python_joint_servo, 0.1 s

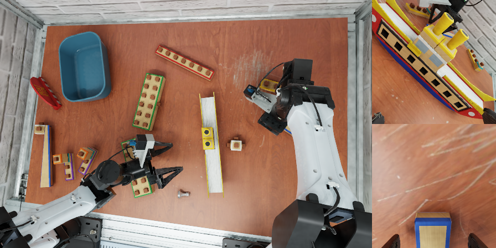R joints -4 126 94 -57 1 -61, 417 -338 23, 1 -1 -100, 84 -55 1, 67. L joints -43 109 31 60 23 -32, 270 -43 83, 37 -88 -30, -63 -47 62, 93. Camera 318 -181 696, 9 17 -98, 7 -98 -17
right.servo_j([-0.078, 2.197, 1.648, -1.002, 0.011, -1.073])
right.gripper.move(0.067)
left.servo_j([-0.750, 1.911, 0.542, 1.039, 0.400, -0.564])
left.gripper.move(0.093)

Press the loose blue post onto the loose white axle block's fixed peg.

right.servo_j([-0.078, 2.211, 1.641, -0.987, 0.006, -1.076])
right.gripper.move(0.068)
left.gripper.move(0.094)
